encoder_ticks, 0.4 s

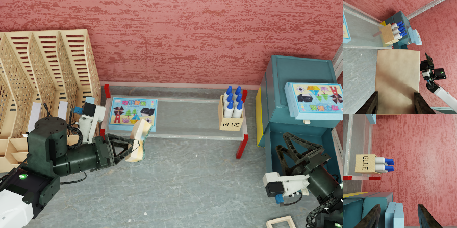R joints -18 71 32 41 -49 -88, 369 -289 265, 85 52 0, 0 0 100, 52. L joints -18 78 59 -3 42 -47, 345 72 275, 43 -85 -29, -29 -44 85, 48. Camera -22 -14 925, 58 -1 -82, 2 -100 2
1846,2858,2411,2510,1488,1042,52,1842,2934,2715,2012,2531,1517,48

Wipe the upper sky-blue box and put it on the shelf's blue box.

1741,2798,2382,2445,1682,1039,52,1871,2816,2811,1612,2332,1838,6
